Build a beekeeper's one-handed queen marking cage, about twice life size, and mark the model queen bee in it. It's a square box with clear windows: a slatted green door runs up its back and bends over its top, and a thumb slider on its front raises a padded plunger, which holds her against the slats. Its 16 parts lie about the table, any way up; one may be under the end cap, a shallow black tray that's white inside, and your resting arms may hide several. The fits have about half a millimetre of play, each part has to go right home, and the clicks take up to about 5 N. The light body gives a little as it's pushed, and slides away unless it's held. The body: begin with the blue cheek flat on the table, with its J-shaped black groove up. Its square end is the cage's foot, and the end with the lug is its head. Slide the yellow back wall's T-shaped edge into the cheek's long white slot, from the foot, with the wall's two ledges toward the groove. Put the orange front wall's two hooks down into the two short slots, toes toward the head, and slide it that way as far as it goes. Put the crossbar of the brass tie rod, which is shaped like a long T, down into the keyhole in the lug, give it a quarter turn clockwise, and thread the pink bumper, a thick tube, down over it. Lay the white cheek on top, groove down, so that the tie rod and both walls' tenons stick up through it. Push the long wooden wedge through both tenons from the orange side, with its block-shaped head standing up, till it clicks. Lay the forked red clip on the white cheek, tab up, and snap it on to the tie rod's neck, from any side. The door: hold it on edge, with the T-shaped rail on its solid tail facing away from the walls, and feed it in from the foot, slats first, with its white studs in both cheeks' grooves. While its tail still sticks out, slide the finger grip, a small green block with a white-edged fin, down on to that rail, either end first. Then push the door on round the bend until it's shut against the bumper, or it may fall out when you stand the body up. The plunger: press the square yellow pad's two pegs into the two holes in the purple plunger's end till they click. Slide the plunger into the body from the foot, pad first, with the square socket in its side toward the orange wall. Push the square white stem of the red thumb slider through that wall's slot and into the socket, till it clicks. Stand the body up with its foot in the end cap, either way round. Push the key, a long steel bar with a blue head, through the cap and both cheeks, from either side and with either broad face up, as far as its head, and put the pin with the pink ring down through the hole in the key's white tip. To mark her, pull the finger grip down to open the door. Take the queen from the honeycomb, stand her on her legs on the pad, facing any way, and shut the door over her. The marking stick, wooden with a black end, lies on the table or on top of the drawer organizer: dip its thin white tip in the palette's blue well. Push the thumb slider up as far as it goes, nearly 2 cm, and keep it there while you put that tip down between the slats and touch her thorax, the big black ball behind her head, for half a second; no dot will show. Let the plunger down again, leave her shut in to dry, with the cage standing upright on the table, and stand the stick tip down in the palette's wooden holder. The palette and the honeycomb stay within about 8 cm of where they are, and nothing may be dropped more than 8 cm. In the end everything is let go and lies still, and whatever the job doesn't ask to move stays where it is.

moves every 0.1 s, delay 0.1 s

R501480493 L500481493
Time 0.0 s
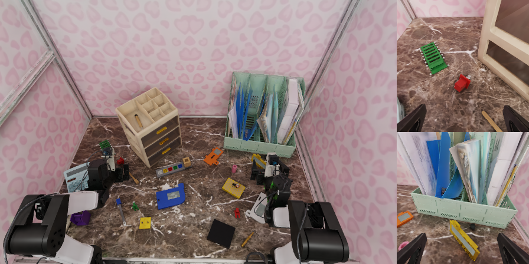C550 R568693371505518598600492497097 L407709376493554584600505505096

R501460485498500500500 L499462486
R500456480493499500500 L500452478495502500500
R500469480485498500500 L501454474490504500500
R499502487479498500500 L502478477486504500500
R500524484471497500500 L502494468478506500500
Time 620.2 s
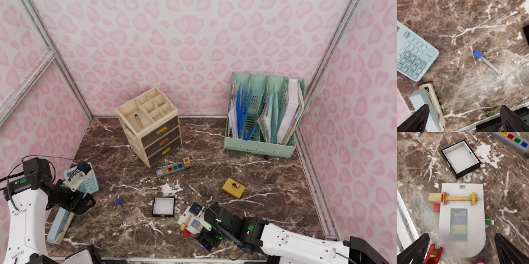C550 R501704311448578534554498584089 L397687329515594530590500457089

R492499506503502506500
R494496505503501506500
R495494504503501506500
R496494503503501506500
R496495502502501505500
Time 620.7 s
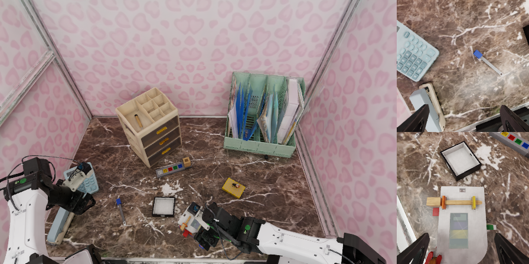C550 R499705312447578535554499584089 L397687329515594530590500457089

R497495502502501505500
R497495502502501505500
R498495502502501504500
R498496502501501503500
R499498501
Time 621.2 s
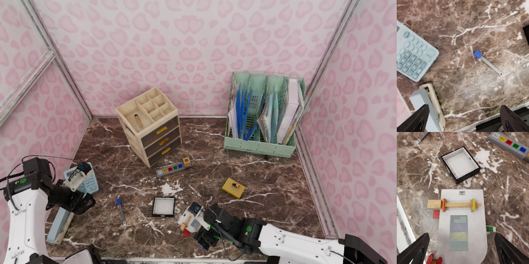C550 R499704312445575537554499584089 L397687329515594530590500457089

hold
hold
hold
R496507503
R492512505500499499500
R490516506
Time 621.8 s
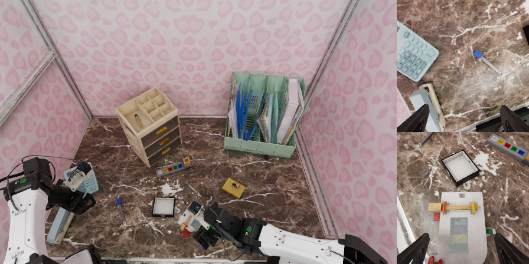C550 R498705313444574537555500584089 L397687329515594530590500457089

R491514506
R491509506
R491506506
R492506505
R493507504
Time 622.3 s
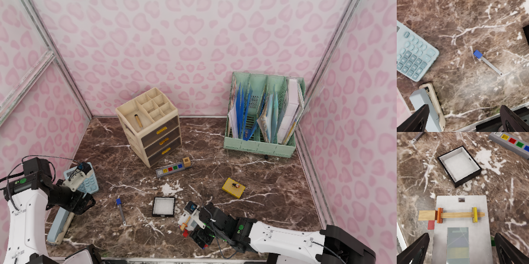C550 R495709315445575537556500583089 L397687329515594530590500457089

R493508503500497500500
R494508503
R496506502
R497504500
R498503499
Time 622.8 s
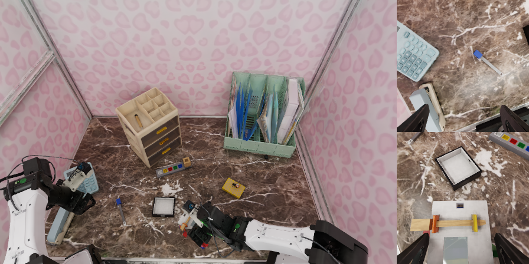C550 R493711317444574538556499583089 L397687329515594530590500457089

R499504499
R500505499
R500505498
R500504499
R500502499
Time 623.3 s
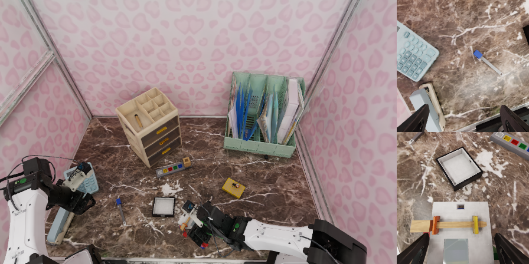C550 R493712317444574537555499584089 L397687329515594530590500457089

hold
hold
R500500500500500500473
R500500500500501500473
R500500500500501500486
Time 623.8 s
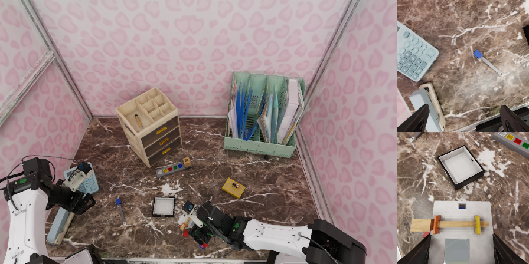C550 R493712316444574536553499585076 L397687329515594530590500457089

R500500500500501500487
R500500500500500500487
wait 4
R500485500 L509506503500506498500
R500470500 L519513506500511497500
R500461500 L523517507500513496500
R495450501503498501490 L528524507499516494500
R487440504505496502490 L531526509500518493500
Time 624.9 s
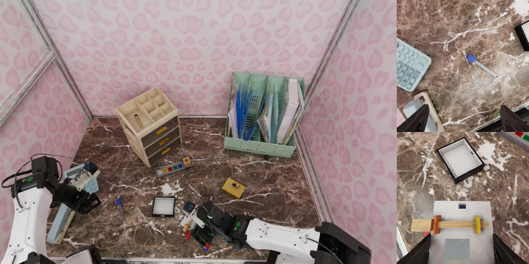C550 R496710315449579533553499585076 L402689331521594529586497448089

R481446507509491499490 L535529511500520493500
R479457508512487496490 L536529512501521493500
R480471507513483491490 L536528513502521493500
R482481507513482488490 L535527514503521492500
R481480508514481487490 L536527514503521492500
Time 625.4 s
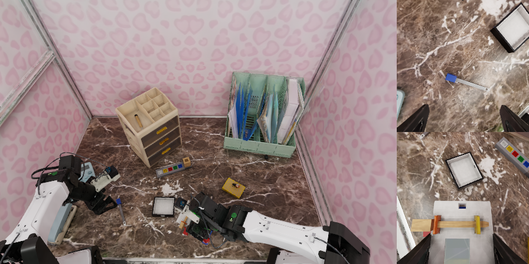C550 R492701316454583531542489590076 L415700335535591519568489428089

R479476509515481489490 L537527513503521492500
R478473510516480490490 L537527512503522492500
R479474511516480489490 L537527512503522491500
R480476511515481488490 L536528512502521491500
R481478510515481487490 L537527511502522491500
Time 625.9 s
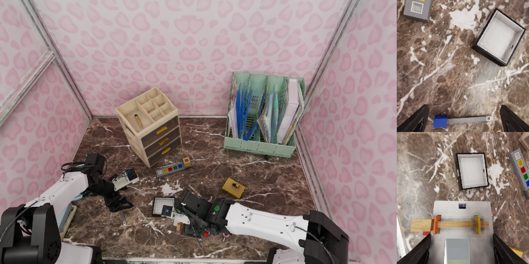C550 R488700317465589530515473595076 L430711340548587508544484412089

R482478510515481487490 L526517508503515494500
R484478509515481487490 L514505507504509496500
R485478510515481486490 L505497506505504497500
R485479510515481486490 L502497503503502498500
R486479510516480485490 L502498501
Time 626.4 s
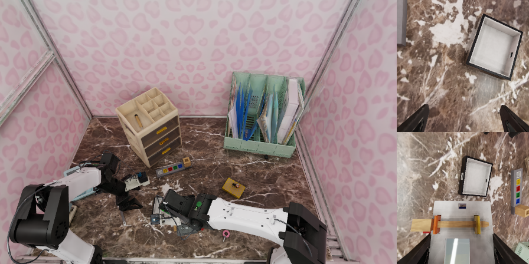C550 R482699318475591533486463592076 L437717342554584501529483406089

R487480510516480485490 L501498500
R488480511516481484490 L501499499
R488479511516481484490
R489479512516481483490
R490479511516481483490
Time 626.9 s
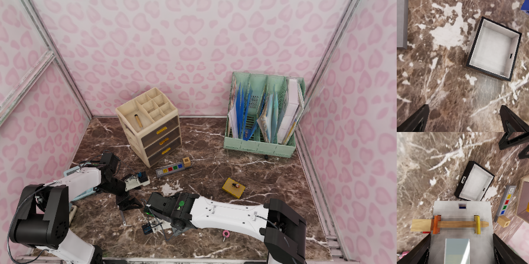C550 R477698320485591538457459581076 L438717342555584502528484405089

R490479512516481482490
R491479512516481482490
R491479512517481482490
R493478512517481482490
R493478512517481481490
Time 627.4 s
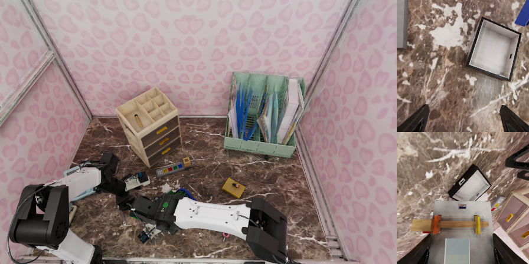C550 R472698321493589546432463563076 L438717342555584502527484405089

R493477513518481481490
R493477514518480480490
R493477513518480480490
R493476514519480480490
R493475514519481480490
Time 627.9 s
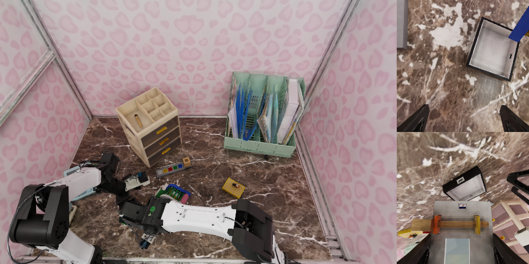C550 R468697323499584554413473541076 L438717342555584502527484405089

R493474514519481480490
R492473514520481480490
R492473514520480480490
R492473514520480479490
R494483514518485484490
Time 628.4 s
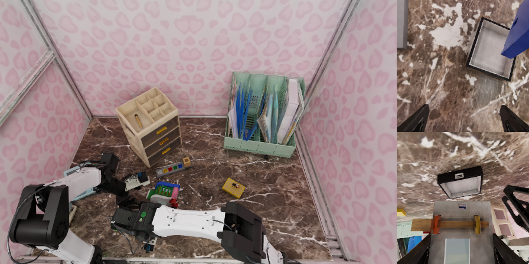C550 R464697324502577563402489515076 L438717342555584502527484405089

R496490513516490489490
R498494512514494493490
R501497510512497494490
R502497509511498495490
R502495508511499496490
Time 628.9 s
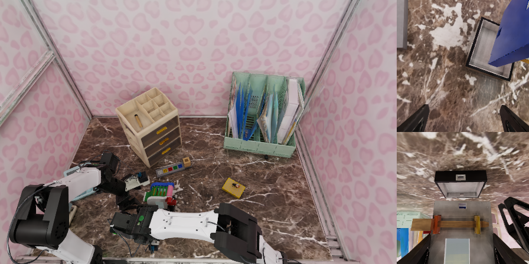C550 R462701326501574568400498504076 L438716342555584502527484405089

R503493508511499497490
R503492508511499497490
R503492508511500497490
R503491509511500497490
R502490509511500498490
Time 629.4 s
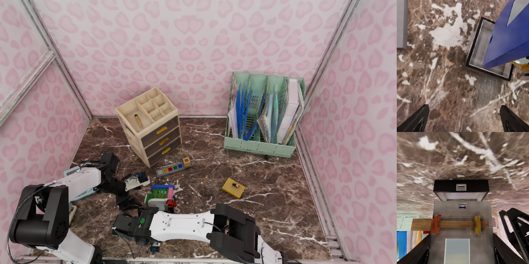C550 R462705326501574568400499503076 L438716342555584502527484405089

R503488508511500497490
R503485508511500497490
R503483508511500497490
R503482508511500497490
R504482508511500497490
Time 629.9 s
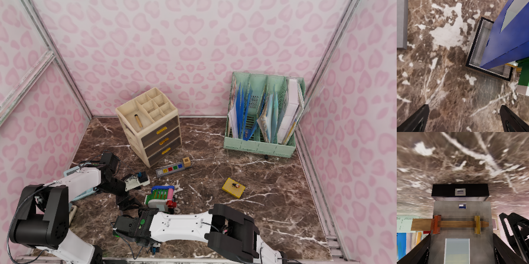C550 R462707326501573568400498503076 L438716342555584502528484405089

R504482508511500497490
R504483508510500497490
R504485508508500498490
R503487507506501499490
R502489505505501500490
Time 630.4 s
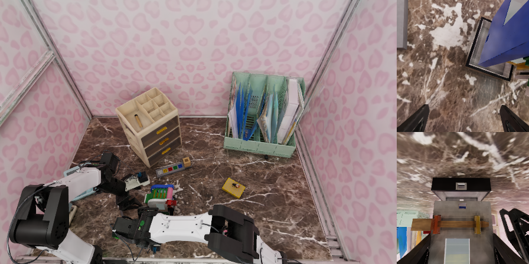C550 R462705327502569572400500502076 L438716342555584502528484405089

R501491504503501500490
R500493502
R499494501
R498495500
R497495500
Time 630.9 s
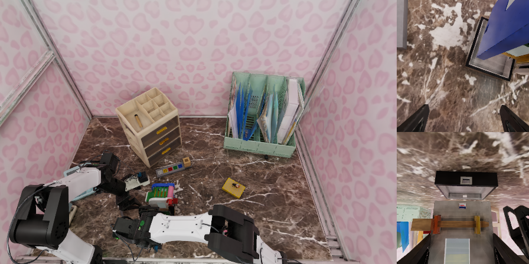C550 R463704328504567574400503503076 L438717342555584502528484405089

R497495500
R498496500
R499498500
hold
hold
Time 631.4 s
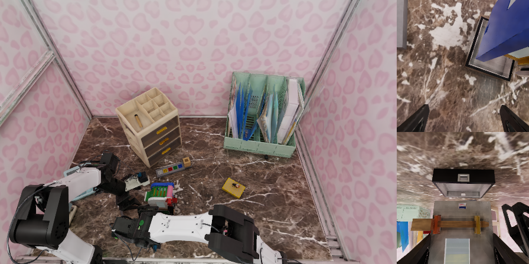C550 R463703328503567575400502503076 L438717342555584502528484405089

R500502500
R500506500
R500509500500499501490
R501512500
R502513500
R503513501
R503513502
R504514503
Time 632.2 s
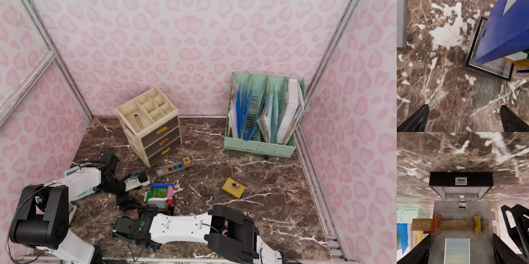C550 R462705328502566575400499503076 L438717342555584502528484405089

R505513502
R504511501
R503510500
R503509500
R504510500
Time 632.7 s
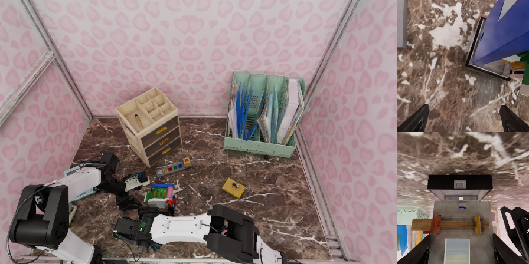C550 R462706328501566575400499503076 L438717342555584502528484405089

R504510501
R504509500
R502506500
R501504501
R501503501
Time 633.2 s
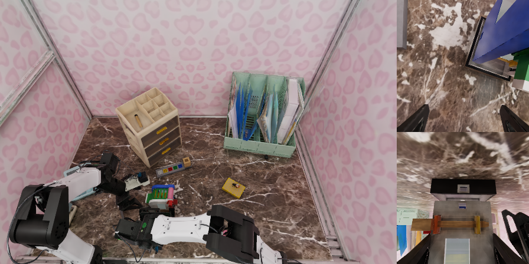C550 R463707328502566575400501502076 L438717342555584502528484405089

R501503500
R501503500
R501502500
R501502500
R501504500
R500505499
R500506499
R500507499
R499509499
R499510499
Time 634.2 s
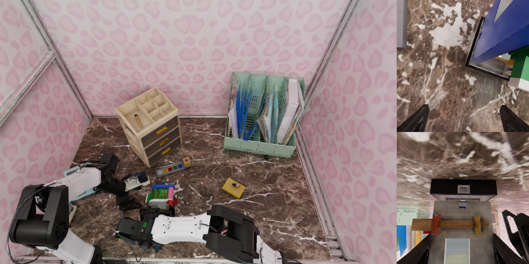C550 R463708328502566575400501502076 L438717342555584502528484405089

R499510499
R499511499
R500511499
R499511499
R500511499
